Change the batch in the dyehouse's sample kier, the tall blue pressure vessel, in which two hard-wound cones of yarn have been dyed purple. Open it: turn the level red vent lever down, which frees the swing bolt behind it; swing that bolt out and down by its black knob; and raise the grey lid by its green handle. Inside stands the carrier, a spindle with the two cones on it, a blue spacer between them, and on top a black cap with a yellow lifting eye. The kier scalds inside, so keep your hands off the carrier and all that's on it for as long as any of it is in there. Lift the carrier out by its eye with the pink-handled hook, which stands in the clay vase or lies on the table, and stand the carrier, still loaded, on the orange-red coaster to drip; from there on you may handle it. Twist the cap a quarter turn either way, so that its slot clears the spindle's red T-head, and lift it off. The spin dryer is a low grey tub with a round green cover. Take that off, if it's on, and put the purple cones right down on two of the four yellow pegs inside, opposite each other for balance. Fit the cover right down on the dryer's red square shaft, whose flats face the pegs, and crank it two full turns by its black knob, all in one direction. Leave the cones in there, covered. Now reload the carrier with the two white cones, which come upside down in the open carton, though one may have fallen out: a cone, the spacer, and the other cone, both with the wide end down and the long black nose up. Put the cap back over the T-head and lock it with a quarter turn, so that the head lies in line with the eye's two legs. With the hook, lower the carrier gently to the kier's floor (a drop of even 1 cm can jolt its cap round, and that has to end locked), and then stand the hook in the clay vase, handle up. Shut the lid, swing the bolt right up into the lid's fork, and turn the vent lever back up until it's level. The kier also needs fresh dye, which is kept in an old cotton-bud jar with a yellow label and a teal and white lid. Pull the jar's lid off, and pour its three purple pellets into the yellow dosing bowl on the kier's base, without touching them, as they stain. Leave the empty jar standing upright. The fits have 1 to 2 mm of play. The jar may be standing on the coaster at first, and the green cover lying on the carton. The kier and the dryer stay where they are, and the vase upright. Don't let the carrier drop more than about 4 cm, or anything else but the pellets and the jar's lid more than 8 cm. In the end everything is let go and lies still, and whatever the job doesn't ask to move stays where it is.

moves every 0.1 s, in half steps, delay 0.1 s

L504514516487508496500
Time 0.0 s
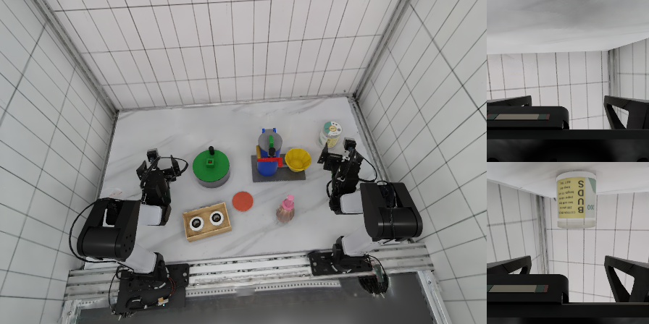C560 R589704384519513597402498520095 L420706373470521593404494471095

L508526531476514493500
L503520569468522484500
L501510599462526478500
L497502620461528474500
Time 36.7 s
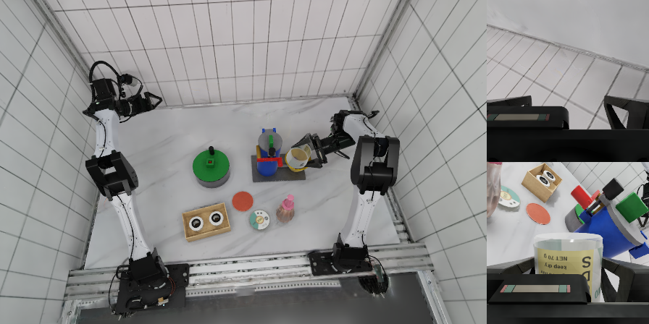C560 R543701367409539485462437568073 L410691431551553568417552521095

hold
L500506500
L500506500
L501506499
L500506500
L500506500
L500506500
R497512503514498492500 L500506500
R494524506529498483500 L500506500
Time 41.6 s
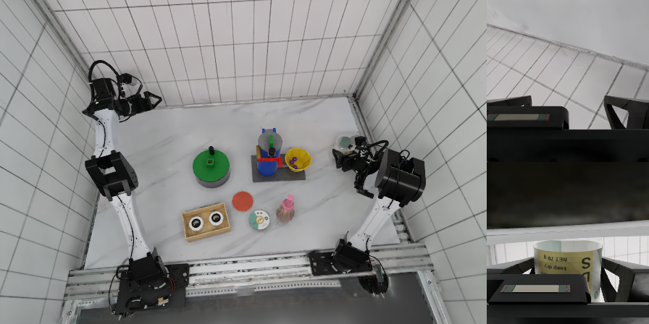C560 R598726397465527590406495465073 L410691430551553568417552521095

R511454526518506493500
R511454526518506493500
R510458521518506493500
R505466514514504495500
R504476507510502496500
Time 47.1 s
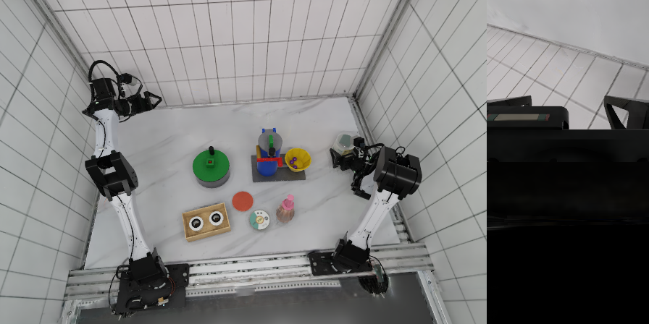C560 R600728400468521592406500467094 L410691430551553568417552521095

R501492501
R501492501
R500492483499498501500
R500494466494496503500
R505480445494496503500
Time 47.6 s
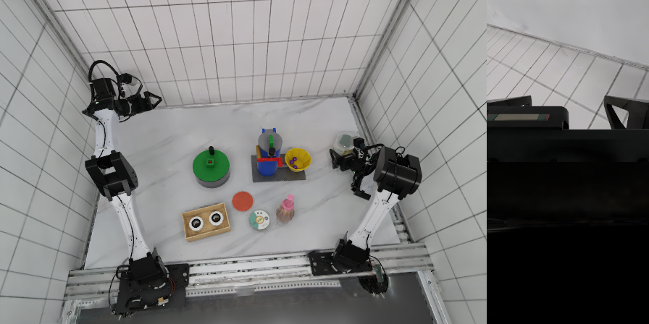C560 R599729399467522592406499467095 L410691430551553568417552521095

R511458437499494501500
R515432438506494497500
R512420441509494494500
R483388486524488482500
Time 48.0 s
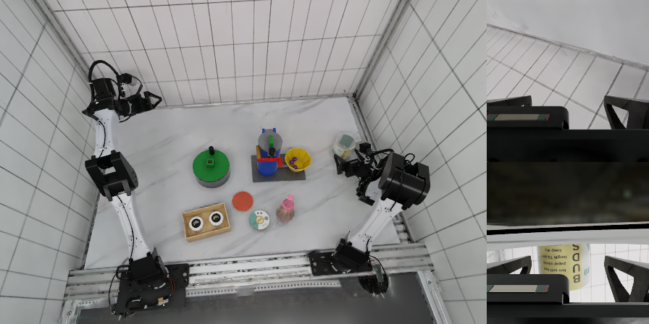C560 R602723390468523592405498468095 L410691430551553568417552521095

R457360528540484469500
R433356546544480468500
R420354547546478470500
R425356537544482474460
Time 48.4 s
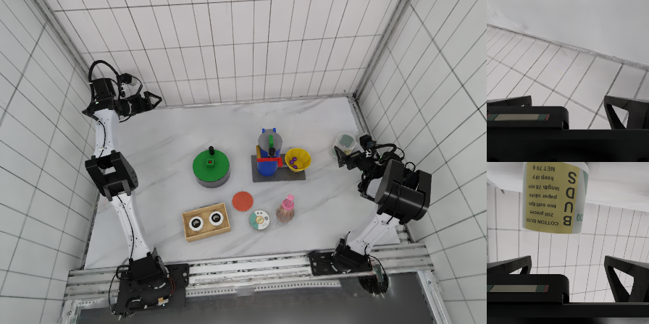C560 R595704392462511592409514460095 L410691430551553568417552521095

R425356531543486475460
R419358523541488479464
R416364514537488484484
R415368504534490489492
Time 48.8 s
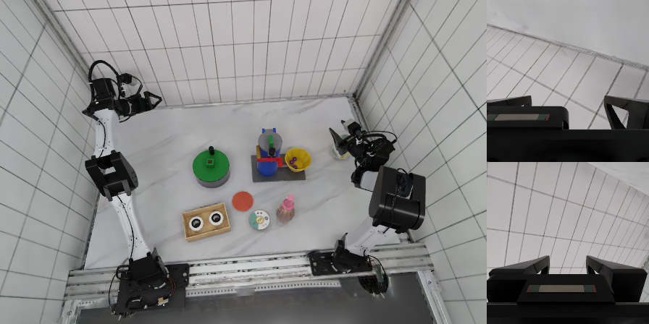C560 R582686396452499588416531455048 L410691430551553568417552521095

R417370500531492492500
R417372492530492496500
R415370488528492498500
R417372480524494502500
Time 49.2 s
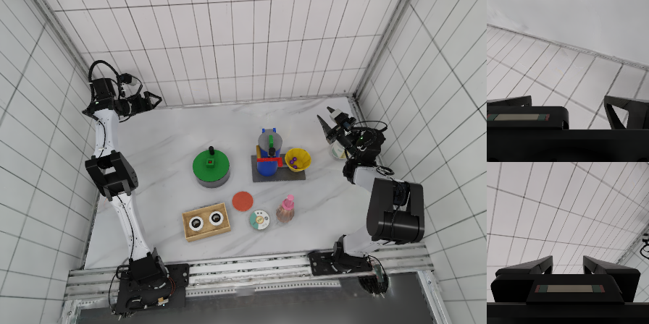C560 R563665396442486580424544453040 L410691430551553568417552521095

R417374475521494505500
R420378466517494509500
R423382461513496513500
R424388454507496516500
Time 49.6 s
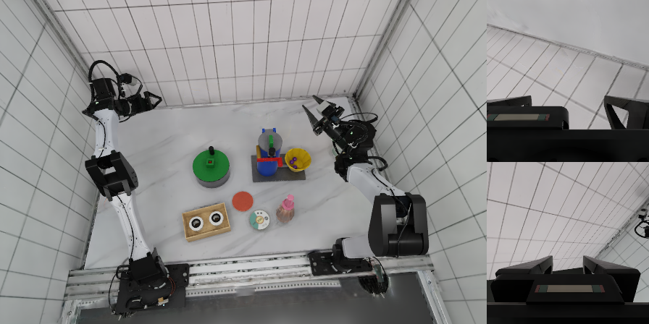C560 R547647391436476573427548451040 L410691430551553568417552521095

R426390449501496518500
R430396445493496518500
R432402441486498520500
R434420435473500521500
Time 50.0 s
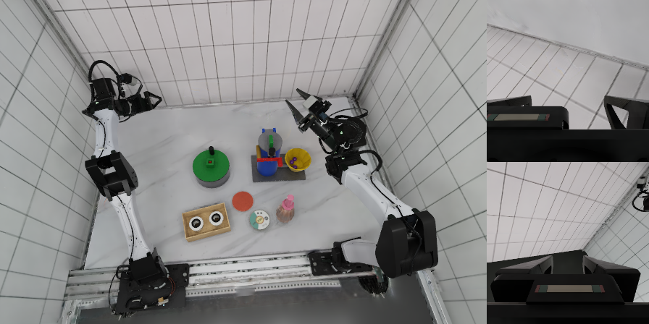C560 R531631381431470566429545447040 L410691430551553568417552521095

R437436430463500519500
R445464420447504515500
R450484412436506509500
R469518402428512495500
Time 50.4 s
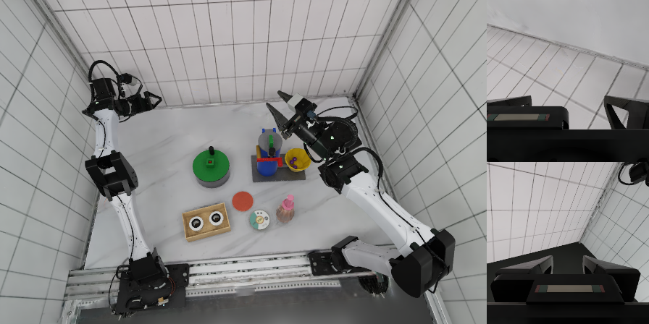C560 R515621365429475565430531436040 L410691430551553568417552521095

R489544402424518485500
R520578408427526471500
R541598413430530459500
R567610426441536451500
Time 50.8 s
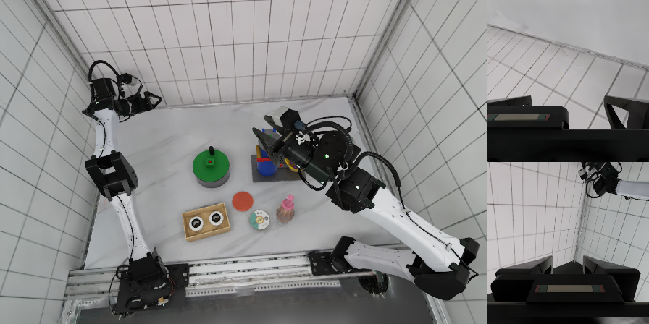C560 R508624345427502568433514427040 L410691430551553568417552521095

R584608435453540446500
R593606455467544440500
R592600469477546436500
R586586488492548435500
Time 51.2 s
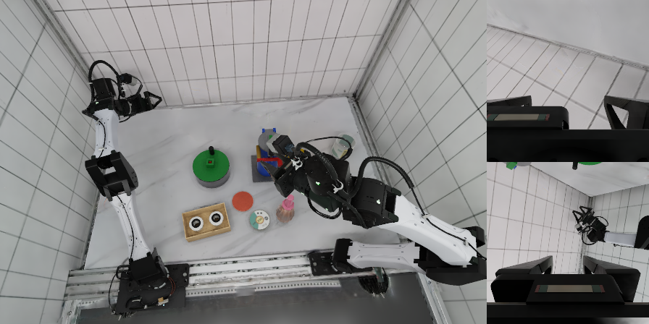C560 R515640332440536571429517432040 L410691430551553568417552521095

R581574500502546436500
R572568514514546437500
R563562522521544438500
R549556528528542440500
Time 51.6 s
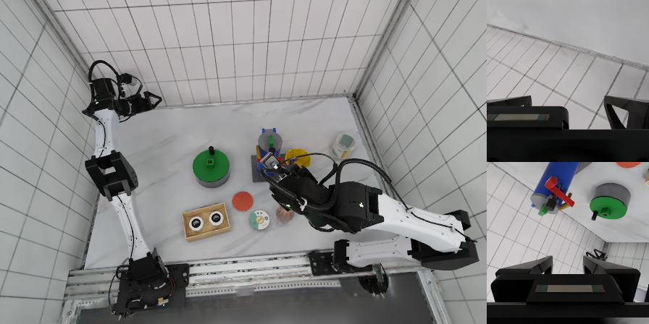C560 R523655330468554578428541443040 L410691430551553568417552521095

R541556533533540440500
R531562543536538440500
R525564551539538440500
R516572560538534444500
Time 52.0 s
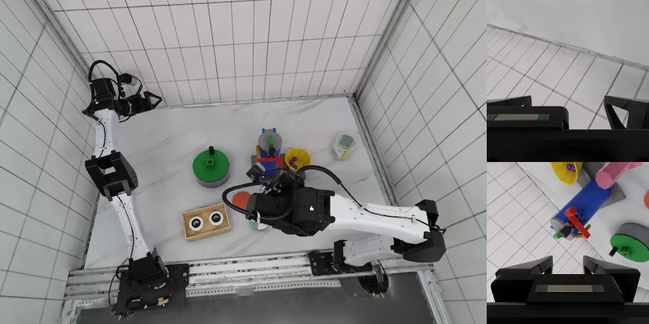C560 R525667334498550587438568460040 L410691430551553568417552521095

R510580565539532448500
R516584568532526455500
R515582570527520465500
R520540561523512481500
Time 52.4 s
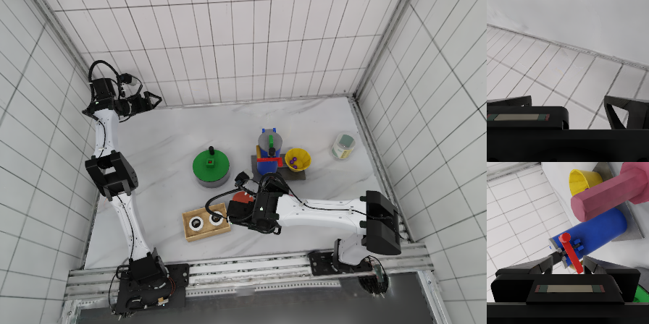C560 R526685343524538589456587475040 L410691430551553568417552521095

R520502555519504490500
R514476537516500493500
R510468524513498493500
R505466514513498493500
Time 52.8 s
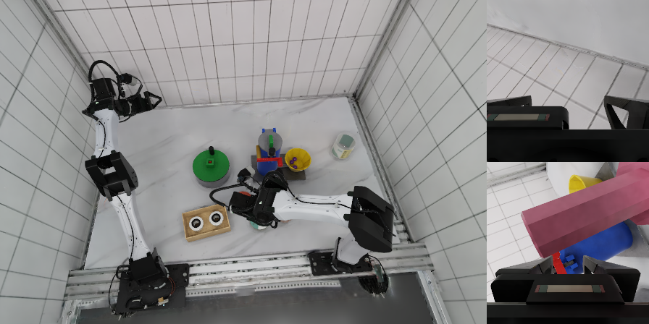C560 R528692350529534590459589479040 L410691430551553568417552521095

R511474509510500490500
R517474506510502490500
R518476504510504490500
R518476504511504492500
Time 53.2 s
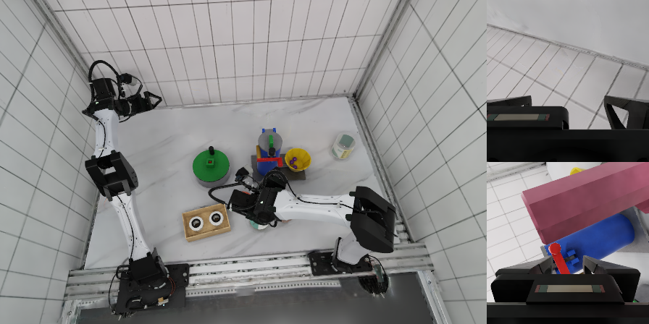C560 R527691351527533590460589479040 L410691430551553568417552521095

R517478503510504493500
R513484502506502494500
R510490499
R506498500
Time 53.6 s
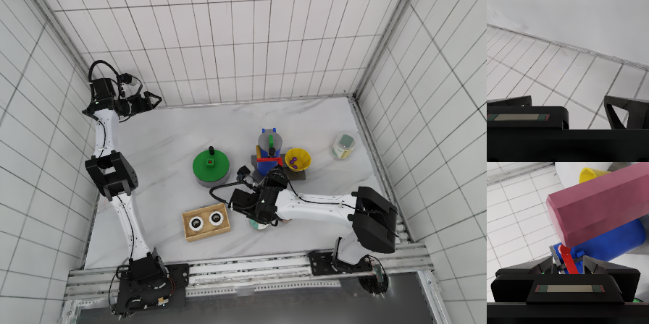C560 R528688352529528591462591484040 L410691430551553568417552521095

hold
R501504499
hold
hold
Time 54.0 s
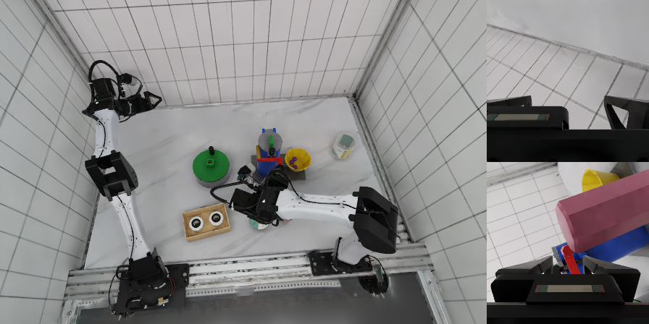C560 R529687352530528591463592484040 L410691430551553568417552521095

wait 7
R497504506500500503500
R494506511500498506500
R493506515500498508500
R493502518500498508500
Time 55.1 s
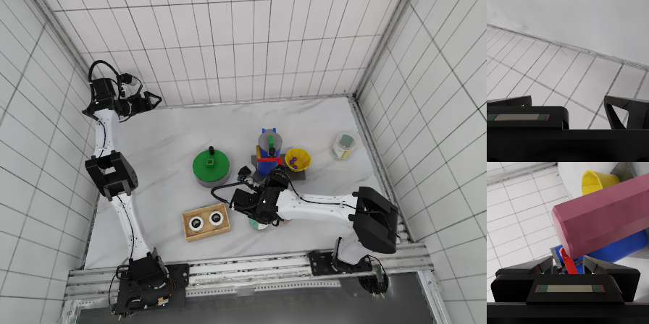C560 R530688352530528591464592484040 L410691430551553568417552521095

R491500520500498508500
R493504521498498507500
R493508521497498508500
R490506518497496508500
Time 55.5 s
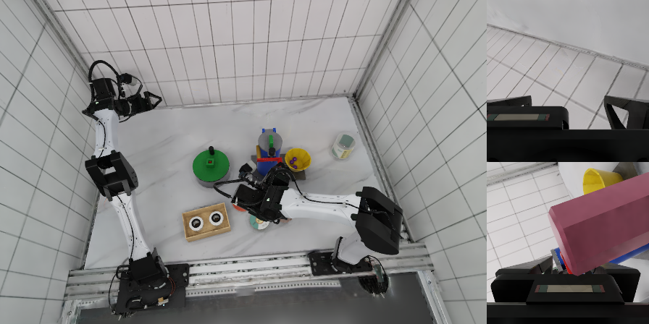C560 R530689355530527592463592485040 L410691430551553568417552521095

R491504517498496507500
R496502515500498506500
R500502517
R501502518499500504500
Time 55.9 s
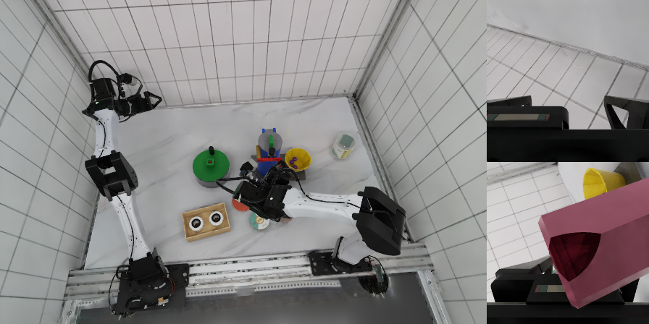C560 R531689357530527592464592484040 L410691430551553568417552521095

R503502517
R496500513
R491500508500498506500
R489500506500496506500
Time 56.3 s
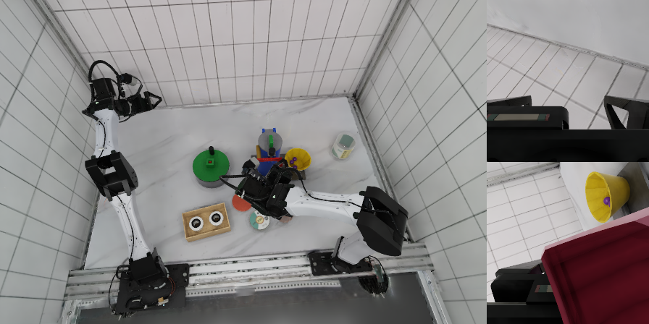C560 R533690358531527591465593485040 L410691430551553568417552521095

R489500506498498507500
R490500504498498507500
R490498504500498508500
R491498506500498508500
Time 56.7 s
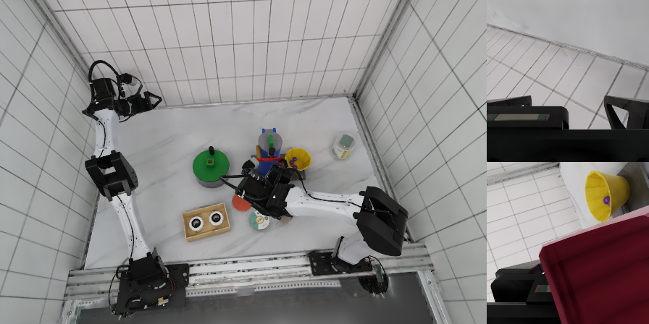C560 R533690359531527591466593484040 L410691430551553568417552521095

R493498504500498506500
R496498504
R499498501
R499498501
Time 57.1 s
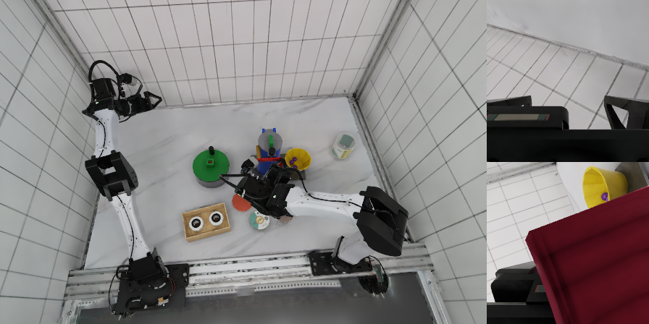C560 R532690359529528591463592484040 L410691430551553568417552521095

hold
hold
R500500500500500500480
R500500500500500500480
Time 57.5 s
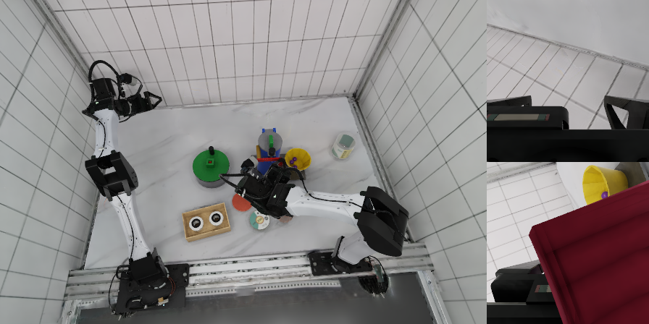C560 R531690359529528591463591483036 L410691430551553568417552521095

R500500500500500500490
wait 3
R494508500500500511500
R490514501503500523500
R483530503501500538500
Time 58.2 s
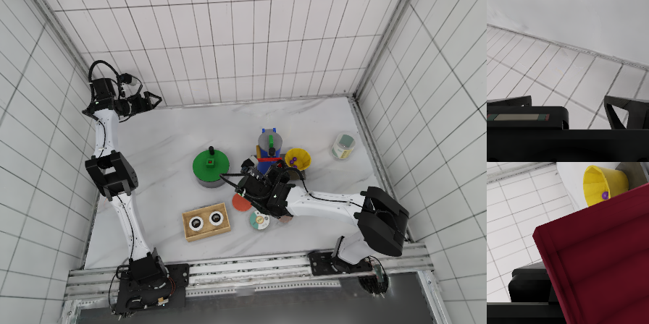C560 R531690359529528592462591484021 L410691430551553568417552521095

R477546503499498551500
R469564500496498557500
R460572499495496561500
R448568495493496562500
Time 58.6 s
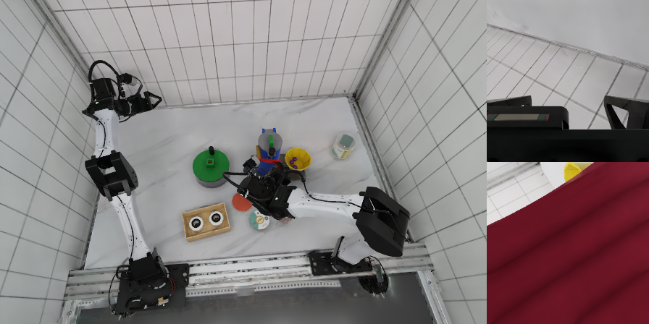C560 R530695360524532592446583485021 L410691430551553568417552521095

R441566494494494559500
R448552495495494547500
R448544492495494544500
R451536492495496541500
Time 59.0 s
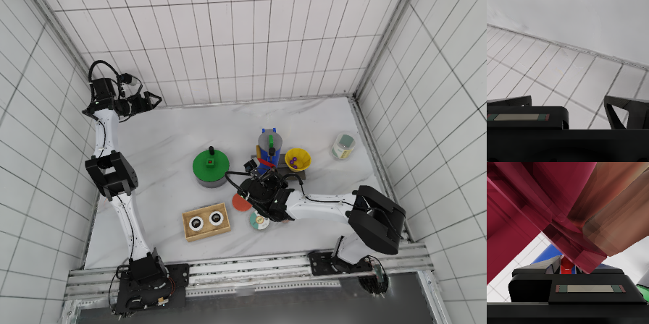C560 R526703360516538591428568484021 L410691430551553568417552521095

R449534491495496538500
R455532491495496532500
R458526491498496530500
R460520494497496528500
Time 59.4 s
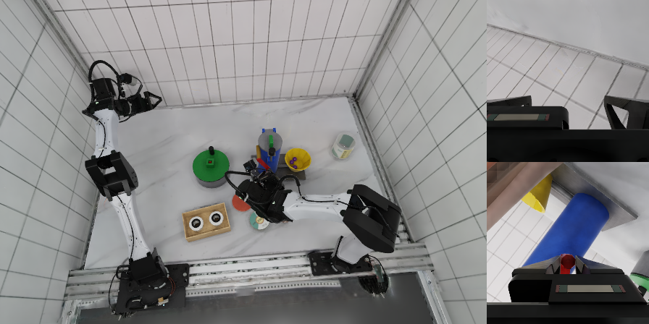C560 R521706359510541591419557483021 L410691430551553568417552521095

R460518494497496528500
R460518494497496528500
R462516495497498525500
R466514494498498521500
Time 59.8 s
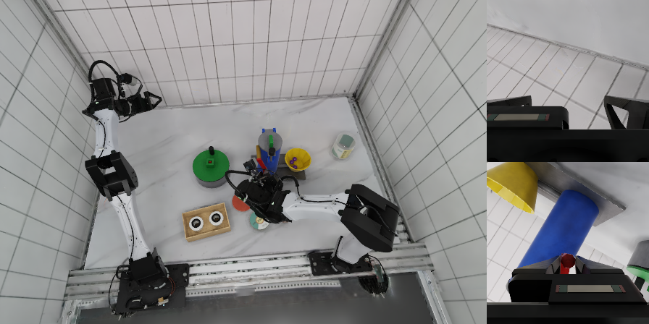C560 R519707359507542590415549483021 L410691430551553568417552521095

R472512494498496516500
R475512494498496513500
R476512495498496510500
R477510494500496508500
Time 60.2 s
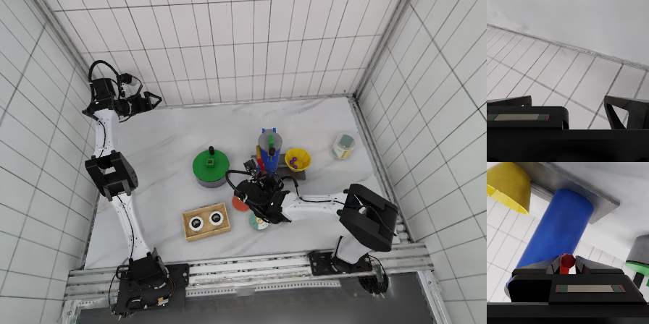C560 R517707359505542590412544484021 L410691430551553568417552521095

R477510494498496507500
R482510496497496506500
R489508497
R494506497
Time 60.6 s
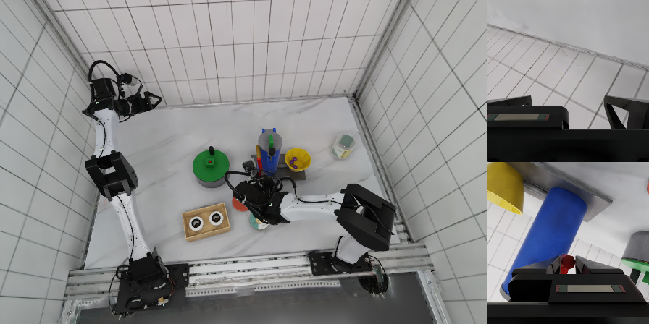C560 R515708359502542591411541483021 L410691430551553568417552521095

R497504497
R499504499
hold
hold
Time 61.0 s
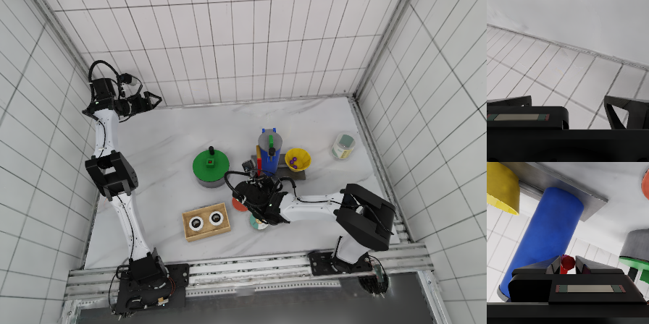C560 R514708359501543590410540482021 L410691430551553568417552521095

R504502499
R504502499
R504502499
R504502501
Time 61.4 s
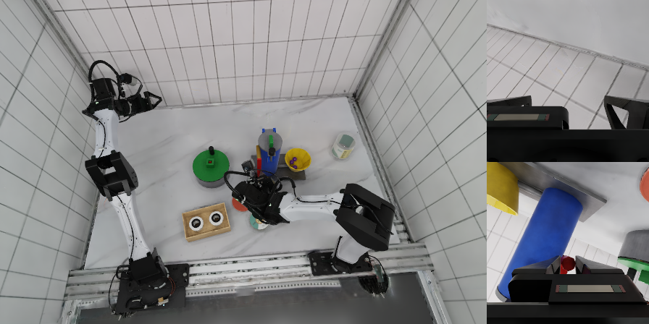C560 R514709359501544590410540481021 L410691430551553568417552521095

R504500501
hold
hold
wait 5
R501496501
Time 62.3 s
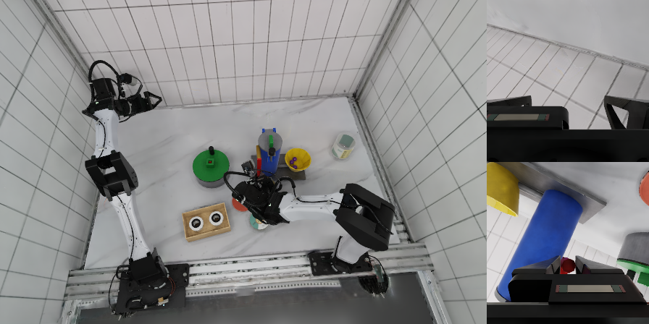C560 R514709358501544590411541481021 L410691430551553568417552521095

R501496501
R501496501503502500519
R501496501503502500519
R501496501503502500510
hold
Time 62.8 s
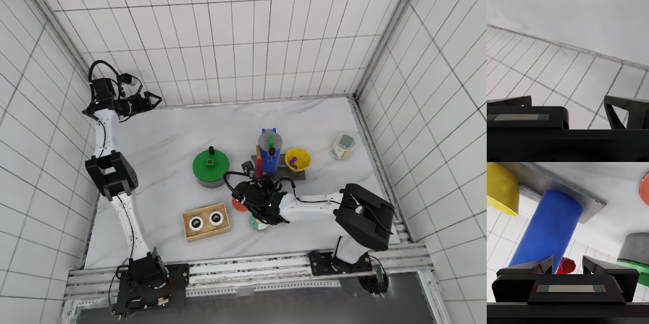C560 R514709358501544590411541481039 L410691430551553568417552521095

hold
R501496501
R513494490500504494500
R526492478499504487500
R528486454489500486500
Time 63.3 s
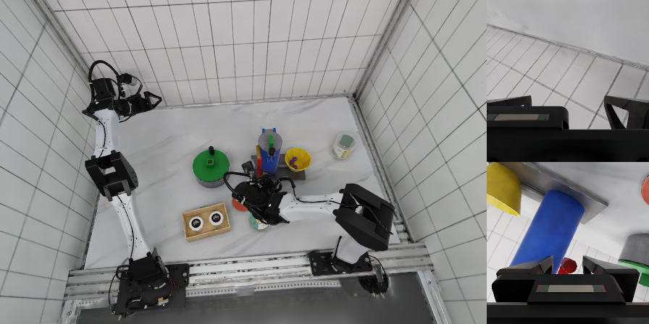C560 R515709358502544590411542482039 L410691430551553568417552521095

R526474435480496486500
R523438441458488494500
R523418452436482501500
R526396461422480506500
